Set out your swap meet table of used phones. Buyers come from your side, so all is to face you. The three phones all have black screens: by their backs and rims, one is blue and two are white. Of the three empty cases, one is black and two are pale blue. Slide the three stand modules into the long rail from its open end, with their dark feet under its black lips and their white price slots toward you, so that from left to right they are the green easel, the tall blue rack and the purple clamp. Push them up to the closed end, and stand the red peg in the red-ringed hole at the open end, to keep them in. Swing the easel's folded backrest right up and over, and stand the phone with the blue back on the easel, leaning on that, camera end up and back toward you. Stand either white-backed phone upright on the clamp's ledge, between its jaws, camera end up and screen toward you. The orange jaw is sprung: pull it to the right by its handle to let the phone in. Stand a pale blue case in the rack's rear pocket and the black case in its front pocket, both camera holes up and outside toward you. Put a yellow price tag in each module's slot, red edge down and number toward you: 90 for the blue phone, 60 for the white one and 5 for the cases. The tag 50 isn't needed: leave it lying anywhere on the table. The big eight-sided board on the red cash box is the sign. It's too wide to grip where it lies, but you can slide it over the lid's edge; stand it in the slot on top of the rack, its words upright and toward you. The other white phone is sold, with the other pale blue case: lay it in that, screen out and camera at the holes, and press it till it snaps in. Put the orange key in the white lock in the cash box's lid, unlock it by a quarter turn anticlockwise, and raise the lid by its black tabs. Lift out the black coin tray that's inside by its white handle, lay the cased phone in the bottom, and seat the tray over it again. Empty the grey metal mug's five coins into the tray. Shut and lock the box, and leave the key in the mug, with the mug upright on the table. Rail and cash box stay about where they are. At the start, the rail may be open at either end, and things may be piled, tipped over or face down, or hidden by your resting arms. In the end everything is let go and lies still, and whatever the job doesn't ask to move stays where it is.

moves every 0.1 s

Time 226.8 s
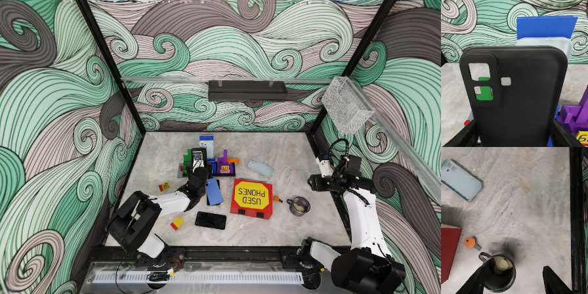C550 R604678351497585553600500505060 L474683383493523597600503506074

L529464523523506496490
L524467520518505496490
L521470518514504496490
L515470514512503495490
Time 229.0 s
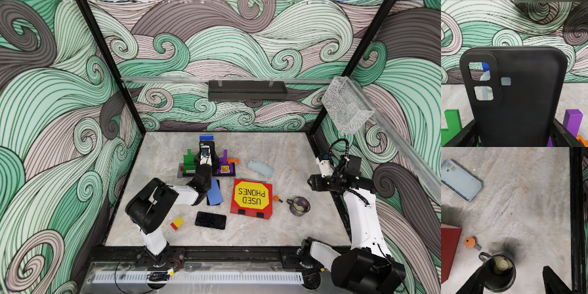C550 R604678351497585553600500505060 L483678392501507600600500499074

L498506510
L498503510
L497504506
L497504503501499498490
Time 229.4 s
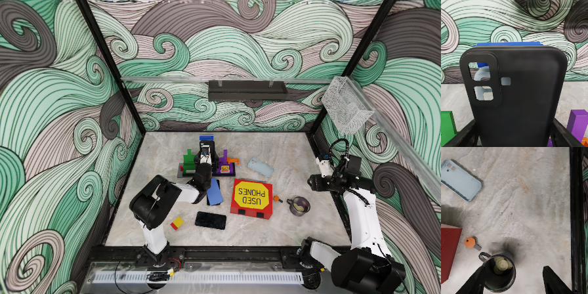C550 R604678351497585553600500505060 L483681394502508600600500498074

L498503502
L497504501
L497506501
L496506500500499499490
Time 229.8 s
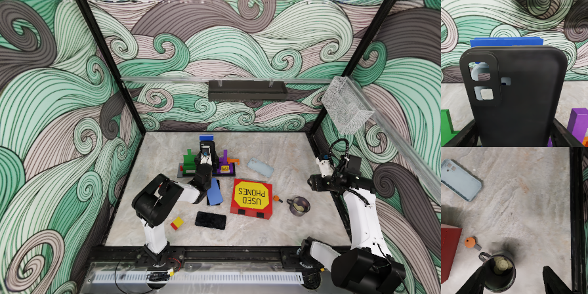C550 R604678351497585553600500505060 L483682395502508600600500498074

L496505500
L496503499
L496502499
L496502499
L496503499
L496503499
L496503499
